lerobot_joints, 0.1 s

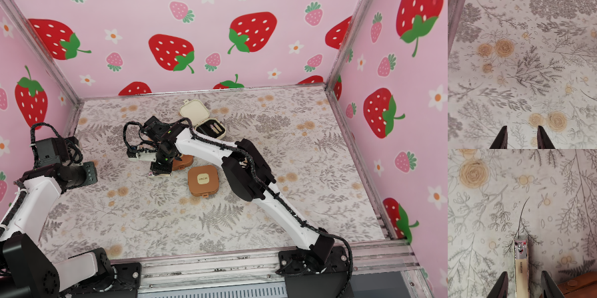R joints 51 145 128 -48 -16 -33, 339 177 47, 4 49 -87, 100 -7 1, 33. L joints 14 70 45 -34 2 3, 291 374 121, 51 9 -86, 18 -98 0, 29. Camera -136 -45 849, 56 -2 -83, -7 -100 -2
{"right_j1.pos": 50.6, "right_j2.pos": 145.3, "right_j3.pos": 127.9, "right_j4.pos": -47.6, "right_j5.pos": -15.7, "right_j6.pos": -32.7, "right_grip.pos": 36, "left_j1.pos": 14.4, "left_j2.pos": 70.1, "left_j3.pos": 44.7, "left_j4.pos": -33.7, "left_j5.pos": 1.5, "left_j6.pos": 3.3, "left_grip.pos": 31}

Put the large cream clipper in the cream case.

{"right_j1.pos": 50.6, "right_j2.pos": 145.6, "right_j3.pos": 128.2, "right_j4.pos": -48.4, "right_j5.pos": -16.3, "right_j6.pos": -32.9, "right_grip.pos": 37, "left_j1.pos": 14.4, "left_j2.pos": 70.1, "left_j3.pos": 44.7, "left_j4.pos": -33.7, "left_j5.pos": 1.5, "left_j6.pos": 3.3, "left_grip.pos": 31}
